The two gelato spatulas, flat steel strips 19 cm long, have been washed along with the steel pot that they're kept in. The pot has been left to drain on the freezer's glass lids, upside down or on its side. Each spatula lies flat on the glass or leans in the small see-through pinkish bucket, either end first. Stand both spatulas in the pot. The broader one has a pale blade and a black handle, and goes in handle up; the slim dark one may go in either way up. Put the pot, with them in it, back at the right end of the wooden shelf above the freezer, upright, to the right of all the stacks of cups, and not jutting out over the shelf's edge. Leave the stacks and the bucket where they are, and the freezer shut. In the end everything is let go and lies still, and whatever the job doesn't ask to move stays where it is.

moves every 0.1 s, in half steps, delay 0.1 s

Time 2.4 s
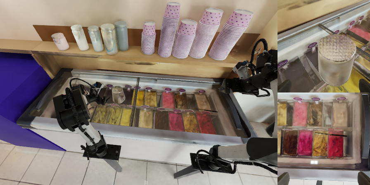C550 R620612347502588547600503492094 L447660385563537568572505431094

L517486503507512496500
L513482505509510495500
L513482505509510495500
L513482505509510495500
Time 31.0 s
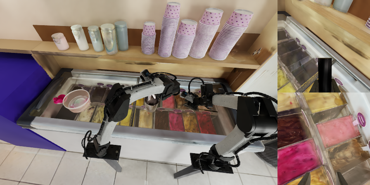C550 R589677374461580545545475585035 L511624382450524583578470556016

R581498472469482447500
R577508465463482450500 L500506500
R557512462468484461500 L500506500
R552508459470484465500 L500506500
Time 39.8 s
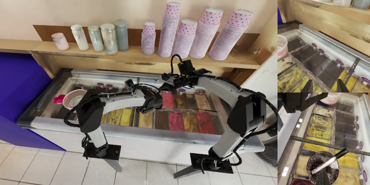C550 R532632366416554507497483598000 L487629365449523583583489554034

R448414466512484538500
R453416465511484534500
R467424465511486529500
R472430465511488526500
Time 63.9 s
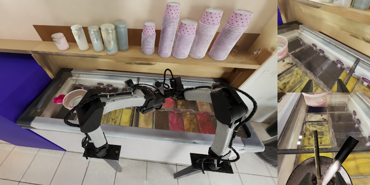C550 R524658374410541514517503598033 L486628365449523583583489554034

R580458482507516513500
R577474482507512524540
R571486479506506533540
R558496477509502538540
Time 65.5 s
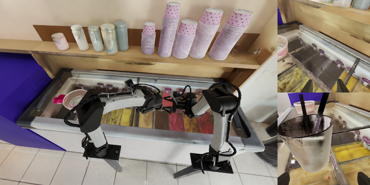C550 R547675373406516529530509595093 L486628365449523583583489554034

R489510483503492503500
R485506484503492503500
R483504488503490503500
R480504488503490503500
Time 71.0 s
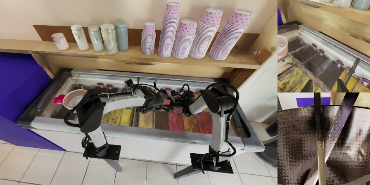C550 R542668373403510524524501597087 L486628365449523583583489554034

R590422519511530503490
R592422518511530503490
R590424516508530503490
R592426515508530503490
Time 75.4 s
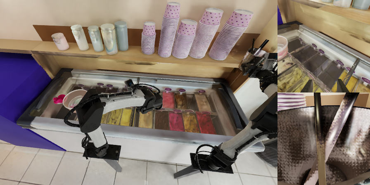C550 R675608398499512599600503500087 L486628365449523583583489554034

R543434490514516489490
R543436490514516489490
R543434490514516489490
R540434490514516489490
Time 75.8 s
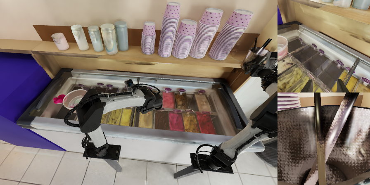C550 R678607398502512599600503498087 L486628365449523583583489554034

R533434488514514489490
R527436488514514489490
R526436486514512489490
R523436486516512488490
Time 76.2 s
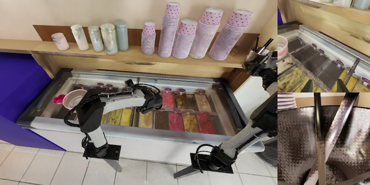C550 R679607399504513599600504496087 L486628365449523583583489554034

R523434486516510488490
R521438488516510488490
R513446490514506489490
R503456494512504489490
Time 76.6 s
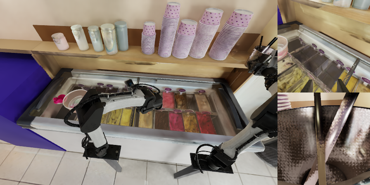C550 R682604397508511599600503492087 L486628365449523583583489554034

R494468497509500492490
R493474498507500493490
R492478497506498494490
R492484497
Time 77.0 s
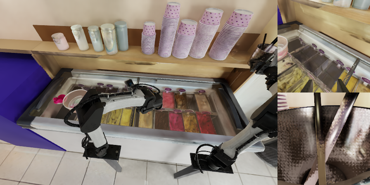C550 R684601397509507599600500491087 L486628365449523583583489554034

R492488497
R492492497
R492492497
R492492497
R493494498
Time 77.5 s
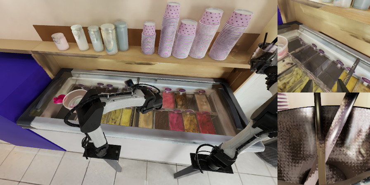C550 R683600397509506599600499491087 L486628365449523583583489554034

R496498498
hold
R500506500
R500508500
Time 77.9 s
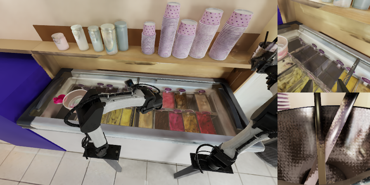C550 R683598397510505599600498491087 L486628365449523583583489554034

R500508500
R499508501
R499508501
R500508500
R500508500
R500508500
R502508520
R505510540497500503490
R510512565
R514520589497500506490
R522546604491502511490
R532570605487506515490
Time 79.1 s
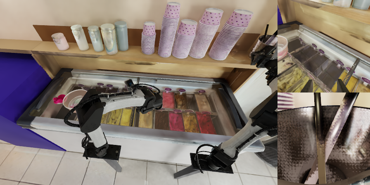C550 R681591404506500600600494494087 L486628365449523583583489554034

R537580603484508518490
R539576601484510518490
R536570598485510517490
R532566597487508515490
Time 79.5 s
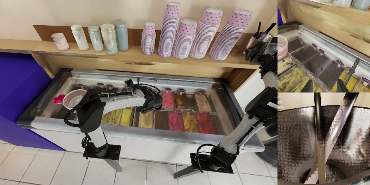C550 R683594419506501600600496494087 L486628365449523583583489554034

R527582574484508518490
R524602554480508519490
R525614534476508521490
R526608527478508518490
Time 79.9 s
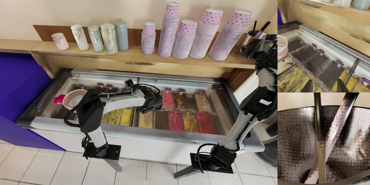C550 R684596428506503600600499494087 L486628365449523583583489554034

R522596523481506515490
R519584520484506512490
R518576519487504510490
R518574519487504510490
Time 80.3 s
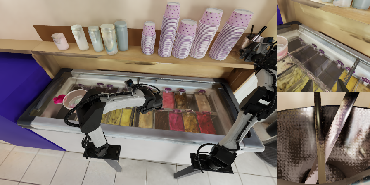C550 R685601428507508599600503492087 L486628365449523583583489554034

R517572520489504508490
R517572520489504508490
R517572520489504508514
R517572520489504508509
R515564516490504510507
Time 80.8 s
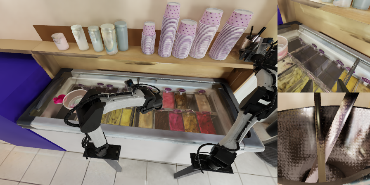C550 R686603429508509599600503492090 L486628365449523583583489554034

R511556514491502508500
R508550509491502508500
R508548506490502507500
R505538485489504508500
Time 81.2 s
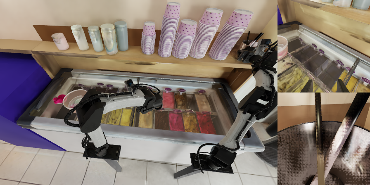C550 R686606430508509599600504491094 L486628365449523583583489554034

R502526462487506510500
R496516435486506511500
R485496412484506512500
R488478398489504508500
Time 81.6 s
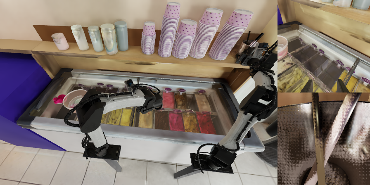C550 R686612428510515598599507489094 L486628365449523583583489554034

R490458394494504506500
R489452416
R483446428
R477450436
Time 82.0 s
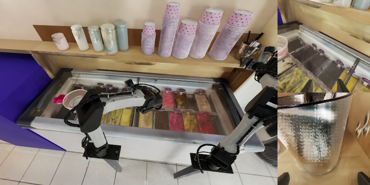C550 R687612416514520597598510484094 L486628365449523583583489554034

R474456436501494499500
R476452437503492497500
R474452450504492496500
R471452456504490496500
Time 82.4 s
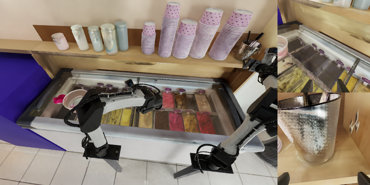C550 R688611410516521597598511482094 L486628365449523583583489554034

R470458460503490497500
R471458458503490497500
R473458454503490497500
R471458453503490497500
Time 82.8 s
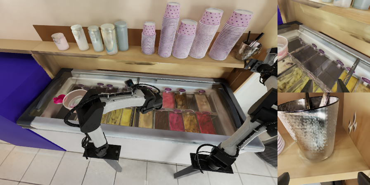C550 R687609407515521597598511482094 L486628365449523583583489554034

R470458454503490497500
R470460460503490497500
R471464467503490497500
R472468471503492497500
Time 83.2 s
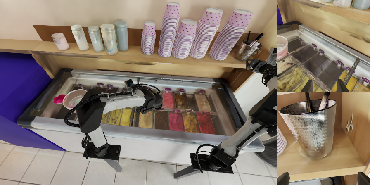C550 R687608405515520597598511482094 L486628365449523583583489554034

R471470473503492497500
R472468474502492496500
R472462474504492496500
R476460475504492496500
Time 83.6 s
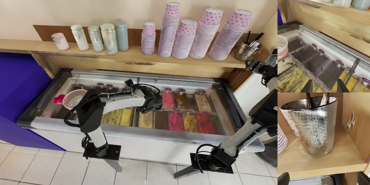C550 R686608404514521597598511483094 L486628365449523583583489554034

R483472483502494496500
R492492491
R497512500
R500518503
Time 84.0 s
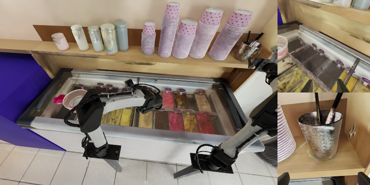C550 R684601401512517598599509487094 L486628365449523583583489554034

R503514503
R503512503
R503508503
R503508503
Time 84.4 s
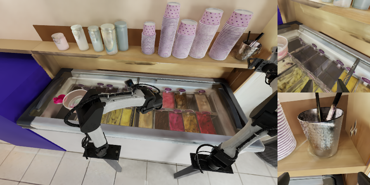C550 R683603401511519598599509487094 L486628365449523583583489554034

R503508503
R503508503
R503506503
R503506503
R503506503
R503506503
R503506503
R503506503
R503506503
R503506503
R503506503
R503506503
R503506503
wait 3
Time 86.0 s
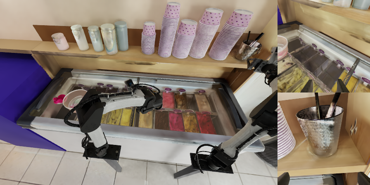C550 R684604401511519597599510487094 L486628365449523583583489554034

hold
hold
hold
hold
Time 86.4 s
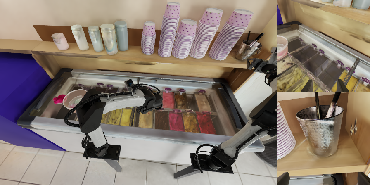C550 R684604401511519597599510487094 L486628365449523583583489554034

done
